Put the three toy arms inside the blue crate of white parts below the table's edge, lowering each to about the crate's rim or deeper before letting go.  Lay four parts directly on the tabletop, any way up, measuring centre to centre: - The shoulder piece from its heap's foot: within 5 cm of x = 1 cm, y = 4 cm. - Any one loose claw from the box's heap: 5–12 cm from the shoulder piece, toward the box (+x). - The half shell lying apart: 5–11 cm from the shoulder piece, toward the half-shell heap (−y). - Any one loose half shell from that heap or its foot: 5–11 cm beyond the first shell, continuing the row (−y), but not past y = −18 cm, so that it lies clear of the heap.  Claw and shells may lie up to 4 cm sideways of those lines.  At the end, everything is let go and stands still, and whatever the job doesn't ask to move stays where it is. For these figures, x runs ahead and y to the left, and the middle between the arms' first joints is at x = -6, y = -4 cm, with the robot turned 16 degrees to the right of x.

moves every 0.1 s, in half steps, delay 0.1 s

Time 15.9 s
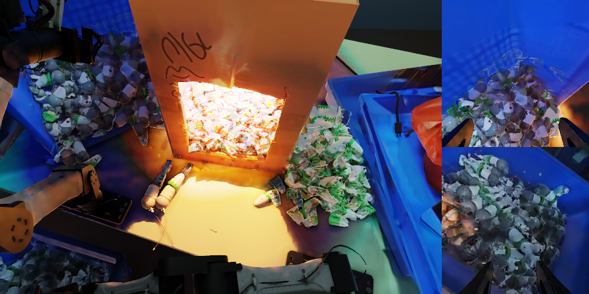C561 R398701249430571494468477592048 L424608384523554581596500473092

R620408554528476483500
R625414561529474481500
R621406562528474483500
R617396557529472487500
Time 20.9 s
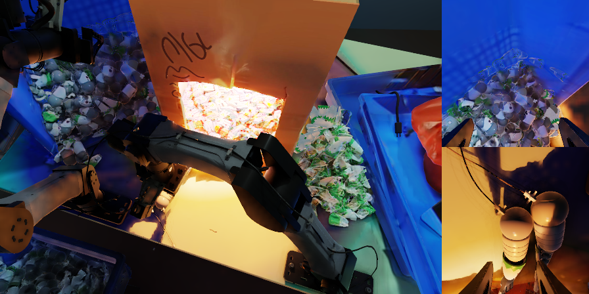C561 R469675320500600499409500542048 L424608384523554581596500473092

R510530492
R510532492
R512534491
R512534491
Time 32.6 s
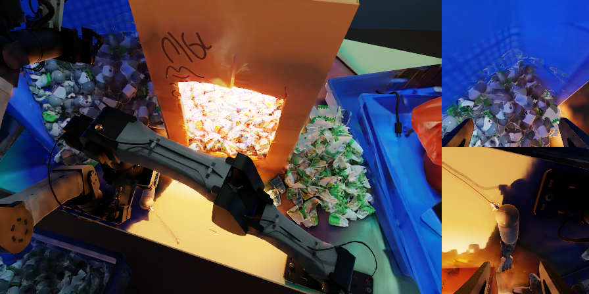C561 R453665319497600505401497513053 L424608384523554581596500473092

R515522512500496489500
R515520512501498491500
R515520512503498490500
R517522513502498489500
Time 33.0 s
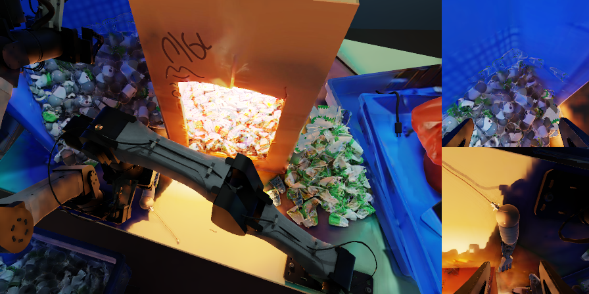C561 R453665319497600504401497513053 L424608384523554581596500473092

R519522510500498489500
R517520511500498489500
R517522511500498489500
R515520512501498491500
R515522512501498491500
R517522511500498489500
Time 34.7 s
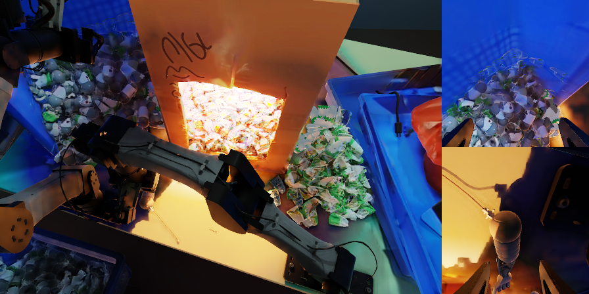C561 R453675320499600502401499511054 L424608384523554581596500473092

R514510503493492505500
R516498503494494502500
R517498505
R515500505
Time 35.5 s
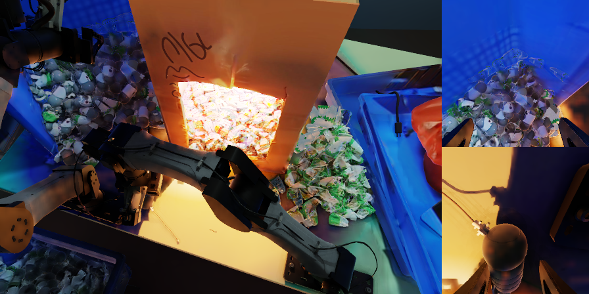C561 R453683320496600499400497509054 L424608384523554581596500473092

R515496507
R517494506
R517490506
R515488507
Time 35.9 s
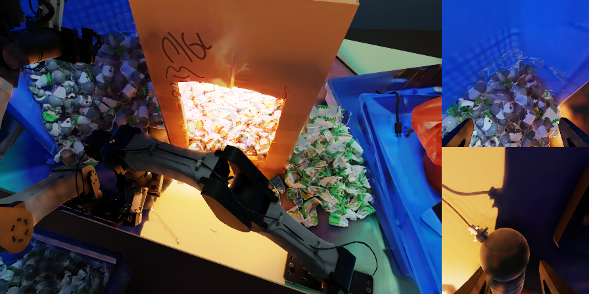C561 R453684320496600499400496508054 L424608384523554581596500473092

R515488507
R515488507
R515488507
R515488507
R515488507
R513490506
R508492504
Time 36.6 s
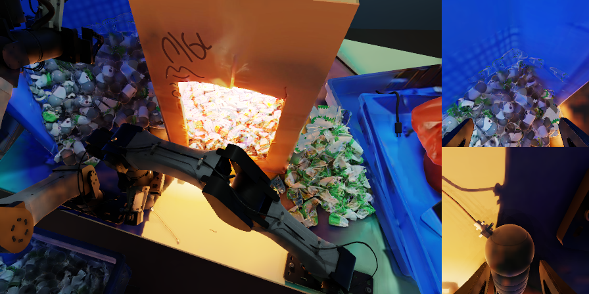C561 R454683321497600499400497508054 L424608384523554581596500473092

R504496499
hold
hold
hold
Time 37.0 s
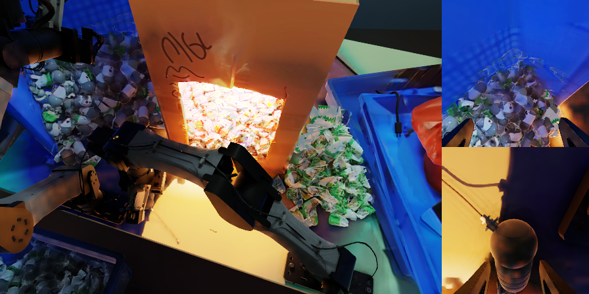C561 R455683321496600499400497508054 L424608384523554581596500473092

hold
R502498499500500500461
R500498500500500500461
R500498500500500500483
R500500500500500500485
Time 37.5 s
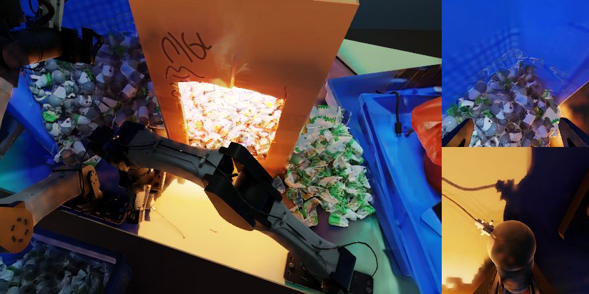C561 R455682321496600499400496508030 L424608384523554581596500473092

R498500501500500500485
R500500500500500500485
R499472492
R502446482
R494424443502506512490
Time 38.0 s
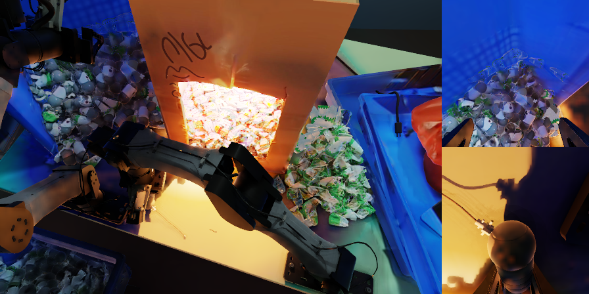C561 R456682320498600498400499508031 L424608384523554581596500473092

R476408411505514526490
R473428363504522533490
R474464335498528535490
R484498329492534531490
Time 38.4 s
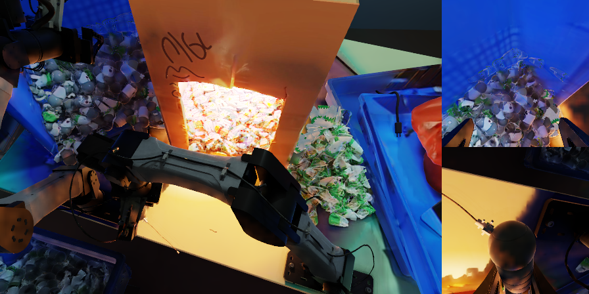C561 R453668306482598502402482511031 L424608384523554581596500473092

R492512333489540528490
R474518343488546530490
R458518356486552531490
R427536388479556529490
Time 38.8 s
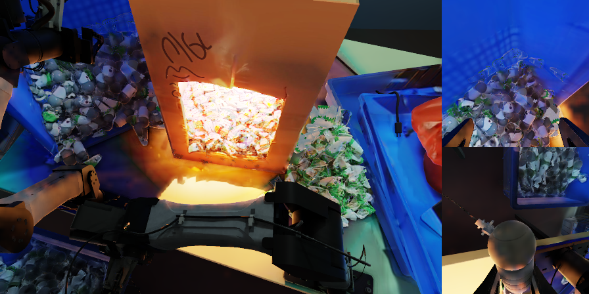C561 R448668277461592501410462523031 L424608384523554581596500473092

R405552420471560526490
R382578458464560518490
R372602477459556511490
R359596481458552513490
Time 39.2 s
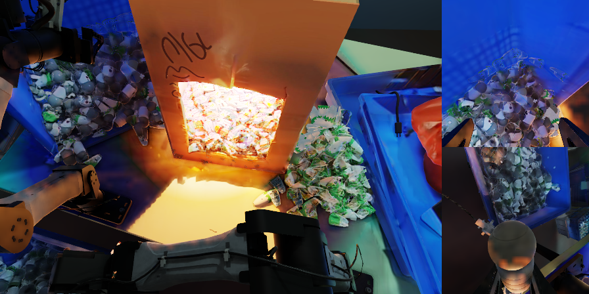C561 R431674264446584499426453549031 L424608384523554581596500473092

R355584481456548518490
R356588478452546520490
R364600478451544518490
R390630479449544517490
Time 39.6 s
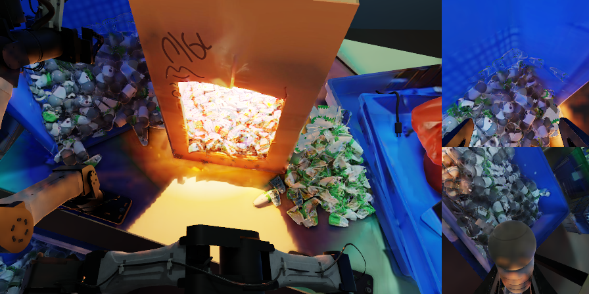C561 R406685262435576496446458573031 L424608384523554581596500473092

R412652481449544517490
R445662484455538510490
R463662486460532508490
R479630489472522504490
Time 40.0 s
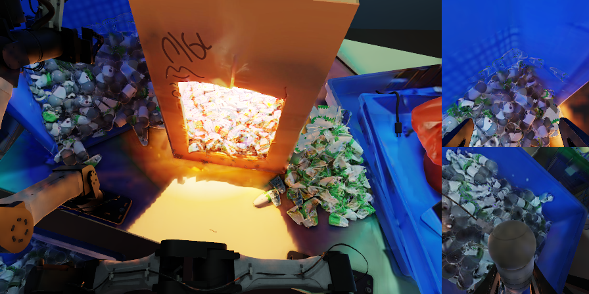C561 R391705261425566494466470589031 L424608384523554581596500473092

R487600488481514501490
R490558489487508500490
R490530489492506503490
R494522489494504502490
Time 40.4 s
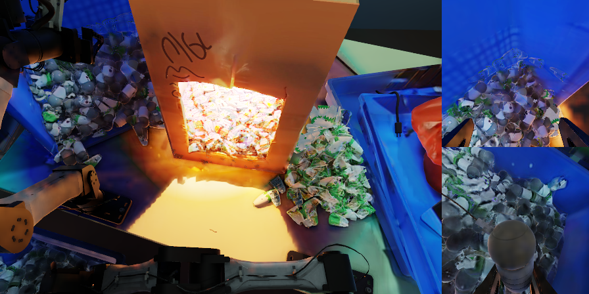C561 R389718260425565493472477593031 L424608384523554581596500473092

R499528492
R501532491
R500532489
R501532491
R501532491
R501532491
R503532490
R501532491
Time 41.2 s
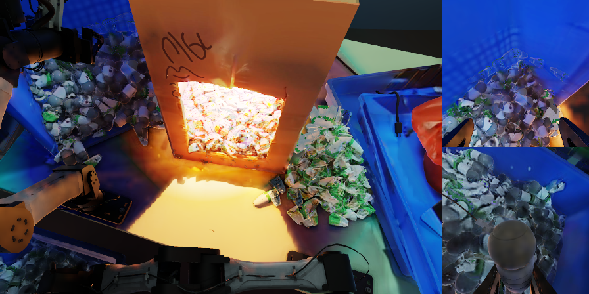C561 R388717260424564493473478594031 L424608384523554581596500473092

R505532490
R503526490
R503524490
R503524490
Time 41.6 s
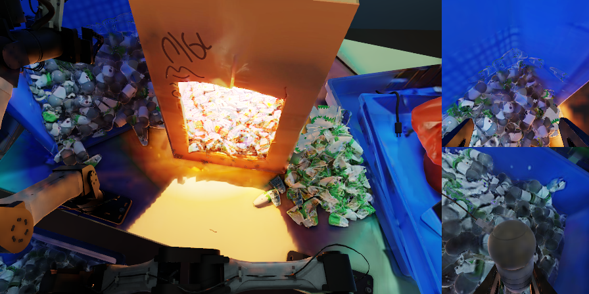C561 R388718260424564493473478594031 L424608384523554581596500473092

R503524490
R503524490
R503524490
R503522490
R501514491
R500502494
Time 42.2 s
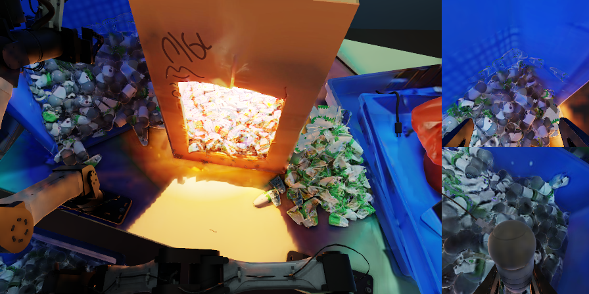C561 R389721260424565493473479594031 L424608384523554581596500473092

R499496496
R497496497
R497494497
R497494497
R499498498
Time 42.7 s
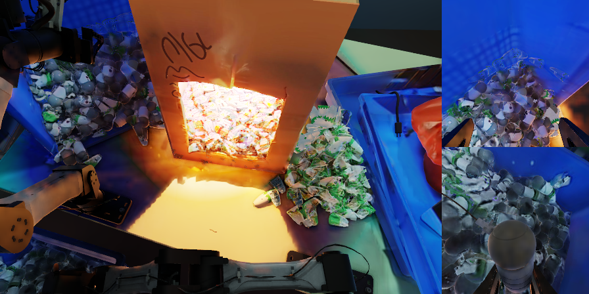C561 R389721259424565493473479594030 L424608384523554581596500473092

R499498498
R499498498500500500522 L494518485494490500460
R499498498500500500522 L489538470485482501460
R499498496500500500515 L480572450475466503480
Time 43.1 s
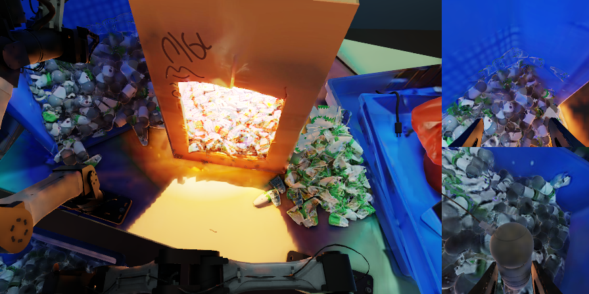C561 R389721259424565493473480594044 L424609383522556580597500474062

R499498496 L468586437470454505500
R501470497 L457594430466444506500
R506446498 L449594429467436508500
R515398501 L443596431469432509500
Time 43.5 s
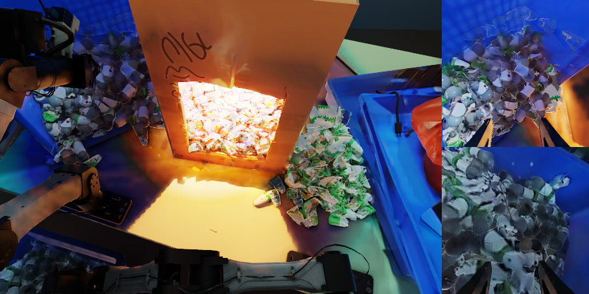C561 R389721259425565493473480594051 L423623370509570571599498489051

R514340503501500502500 L439594433471428508500
R531304508503500501500 L435590434474426510500
R552298513503498501500 L436586436474428510500
R593340521505496492500 L433586439476430509500
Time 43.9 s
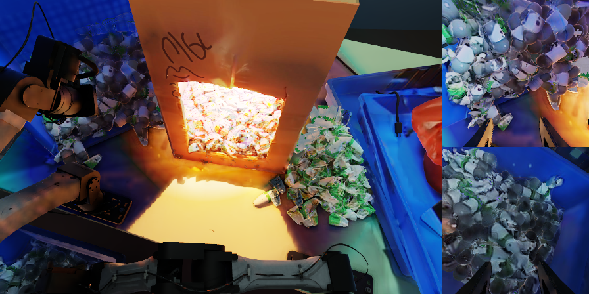C561 R395706260428569493472481594051 L417640357486584552598505518051

R621388528506496483500 L436590441474432510500
R639422530506494476500 L436592441471436508500
R643428537508494476500 L434592441469438509500
R641422542507494478500 L441576449474450510500
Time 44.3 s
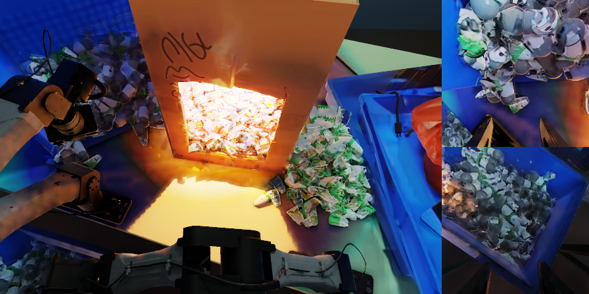C561 R415689261437577493469483593051 L409655346470591529587514547051

R639412541508492482500 L453562458477462508500
R639416541507492485500 L470536477488478507500
R641426542506492483500 L483518487493490505500
R645440547508492480500 L490506495498496505500
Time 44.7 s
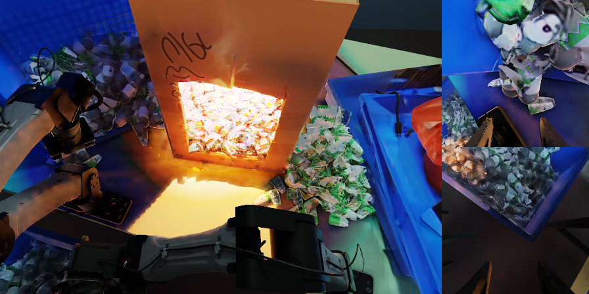C561 R439679267449586494465486592051 L403663340464592512576522561051

R646450551508490480500 L492506496
R648458554508490480500 L492506496
R648462554507488478500 L492506496
R648470556507488478500 L492506496
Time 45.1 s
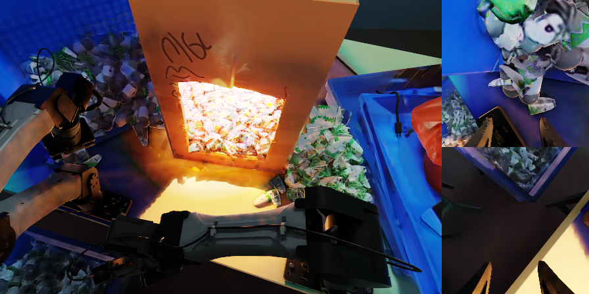C561 R463671275462593495461489592051 L403663340464592512576522561051

R647476557508488480500 L492504496
R649480558507486478500 L492506496
R650482556507486478500 L493504498
R648484556507484478500 L493502498
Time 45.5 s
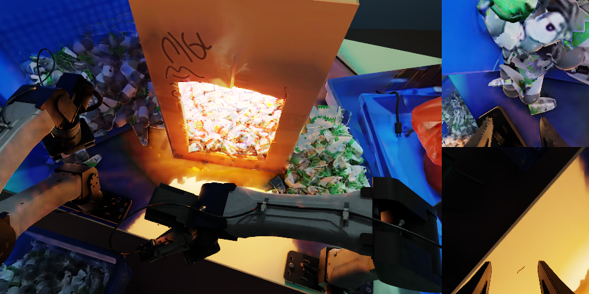C561 R487667285476597497459493591051 L403664340464592511576523561051

R650486556507484478500 L493502498
R651492557508484476500 L493502498
R652498559510482475500 L493502498
R651510562509480473500 L493502498
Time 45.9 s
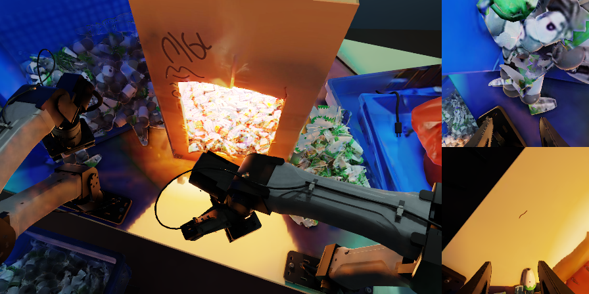C561 R510664295488599498458497590051 L403664340463592511576523561051

R651516564509480471500 L493502498
R632520552507478474500 L494502500
R612520538506478476500 L496500501
R574514516504480482500
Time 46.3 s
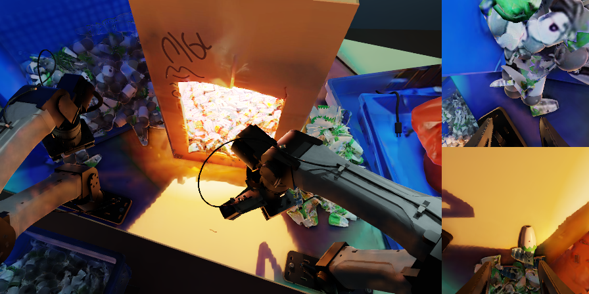C561 R530666307499600501456499590051 L402664340462592511575524561051

R548510502501482487500
R530506493501488491500
R526506490500492494500
R526506488500496494500
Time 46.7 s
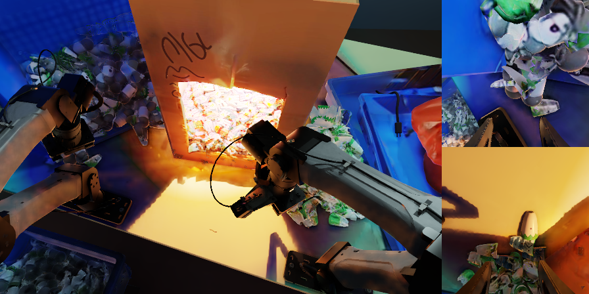C561 R534666309502600502450499587051 L402664340462592510575524561051

R524506489500496494500
R524506489500496494500
R524506489500498494500
R524506489500498494500
R524506489500498494500
R524506489500498494500
R524506489500498494500
R524506489500498494500
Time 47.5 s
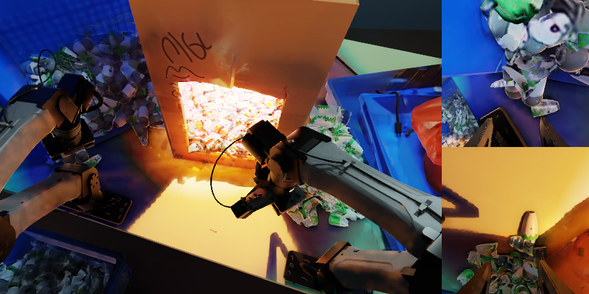C561 R535667309503600502449500586051 L402664340462592510575525561051

R518504491
R513502495
R508502497
R505502496
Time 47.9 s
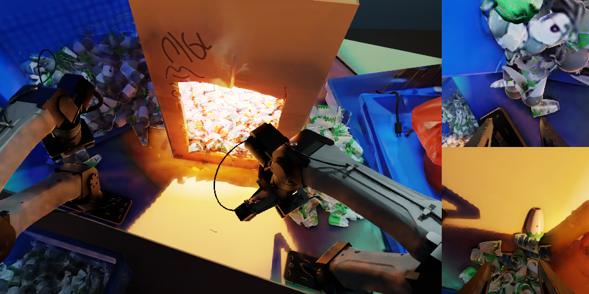C561 R537667308505600503449500586051 L402664340462592510575525561051

R505502496
R503500497
R503500497
R503500497
R503500497
R503500497
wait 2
L490518502
L482536504
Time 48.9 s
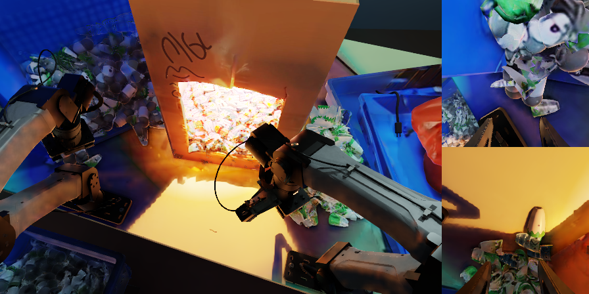C561 R537667308505600502449501586051 L402664340462592511575524562051

L476552498
L479552495494508500500
L483544495493510498500
L490536495493510498500
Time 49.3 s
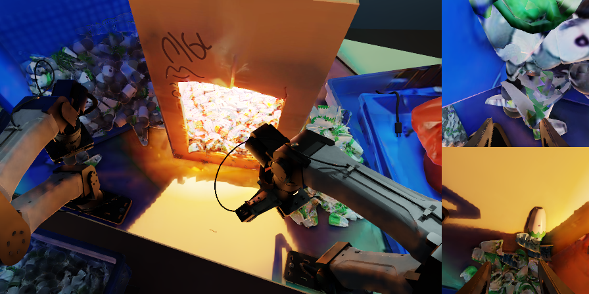C561 R537667308505600502449501586051 L398671342460591511571523566051

L496526495494512496500
L500524496494510496500
L501524497494510496500
L501524497496508495500
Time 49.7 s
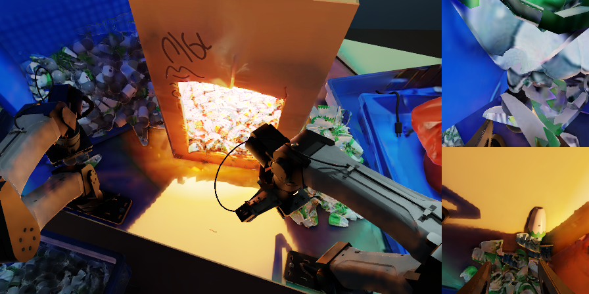C561 R537667308505600502449501586051 L395675342460591511572524565051

L500524496494508496500
L501524497494508496500
L501524497494508496500
L503520497494506496500
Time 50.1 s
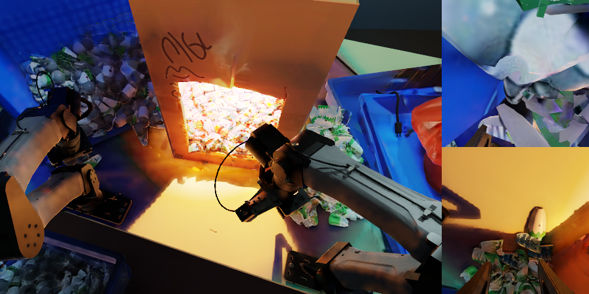C561 R537667308505600502449501586051 L394678342459591511572524564051

L505514496496506495500
L507510495496506495500
L508510497498506494500
L508508497498506494500
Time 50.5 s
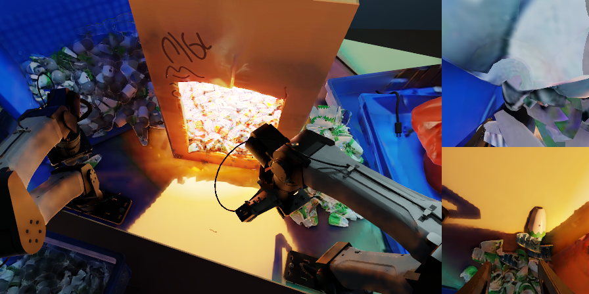C561 R537667308505600502449501586051 L394679342459591510573525564051

L508508497498506494500
L508508497498506494500
L508506499498506494500
L508506499499506496500
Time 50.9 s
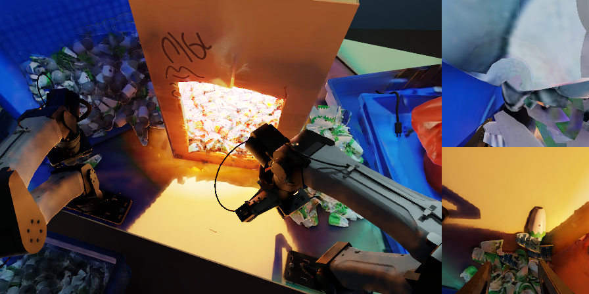C561 R537667308505600502449501586051 L394679342460591510573525564051

L508506499499506496500
L508506499499504496500
L508506499499504496500
L508506499499504496500
L508506497499504496500
L508506497499506496500
L508506497499504496500
L508506499499504496500
L506506500499504496500
L506506500
L506504500
L506504500499504496500
L506504500500504496500
L506504500500504496500
L506504500499504496500
L506504500
L506504500
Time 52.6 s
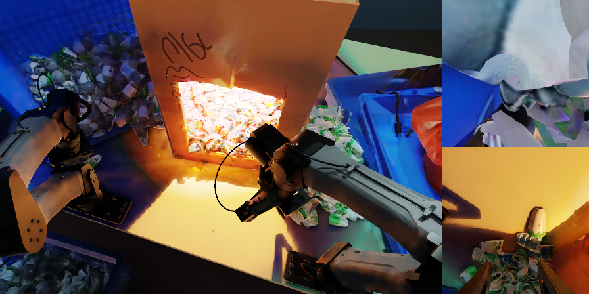C561 R537667308505600502449501586051 L394679342461591510573525563051

L506504500499504498468
L506504500499504498468
L504502499499504498485
L504502499499504498485
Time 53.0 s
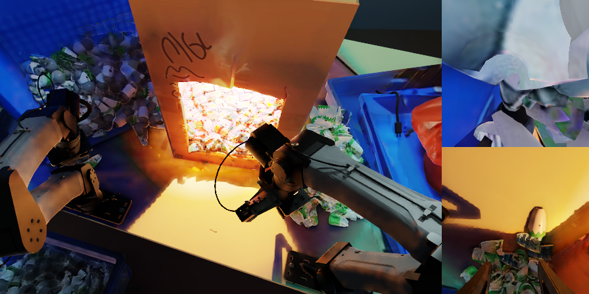C561 R537667308505600502449501586051 L394679342461591510573525563034

L504502499499504498485
L506502500
L518478504499514498490
L532454507499522498490
L554424519505538496490
L567404537512550493490
L573416537514556491490
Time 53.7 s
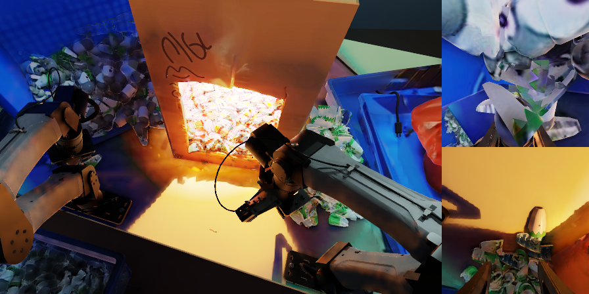C561 R537667308505600502449501586051 L399673341463592511583528549034

L576438532510560488490
L576456521505564485490
L576462517503568486490
L578468510501572487490
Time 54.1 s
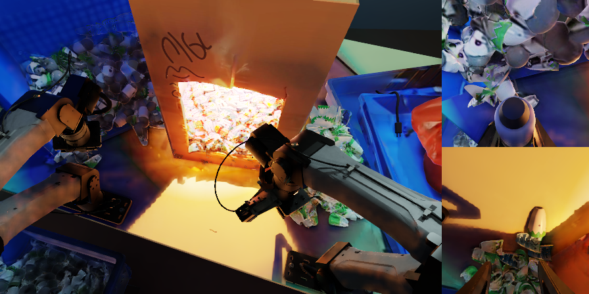C561 R537667308505600502449501586051 L410664346473593526595522521034

L579472501498574488490
L577476489497574491490
L576476481497576491490
L573480471497576491490
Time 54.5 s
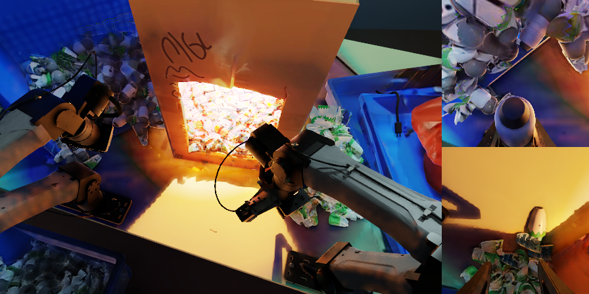C561 R537667308505600502449501586051 L421662346488594532597518483034

L573482467495576493490
L571486457495576493490
L570488453493574494490
L567492445492572496490
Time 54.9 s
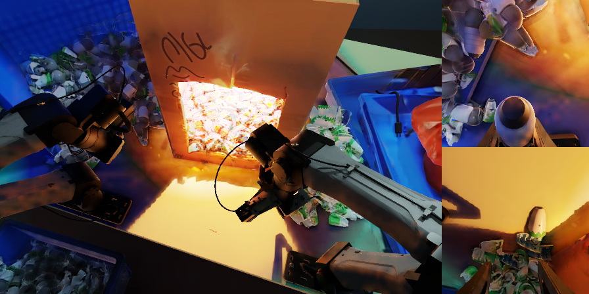C561 R537667308505600502449501586051 L431662342502595531582516446034

L568494441491570499490
L572500429488568507490
L578506422487564511490
L588514410484554521490
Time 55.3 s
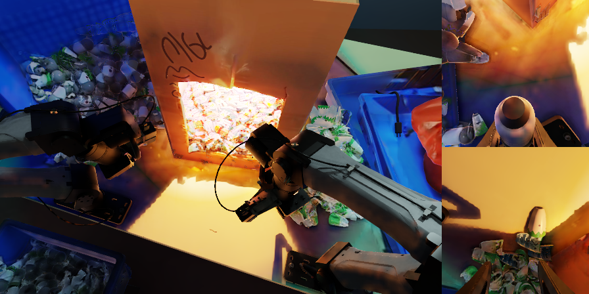C561 R537667308505600502449501586051 L442663333509597524551516416034

L595520399482544526490
L597528392481532535490
L594534391480524537490
L576542412484512525490
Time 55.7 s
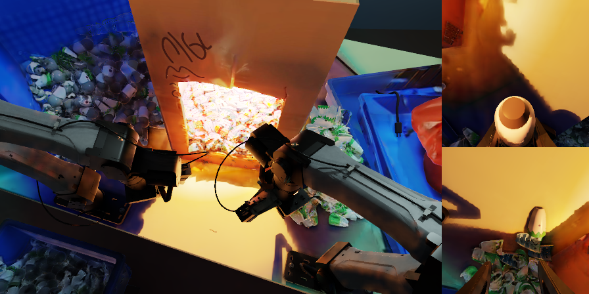C561 R537667308505600502449501586051 L457669318492598517521518404034

L561548433485506512490
L539542456489500504490
L531538467492498501490
L521518475493498498490
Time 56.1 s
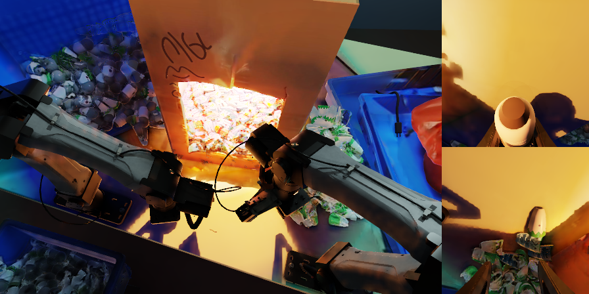C561 R537667308505600502449501586051 L466678310483598513514516402034

L512504481493498498490
L509498484495500498490
L510498486495500498490
L508498486495500498490
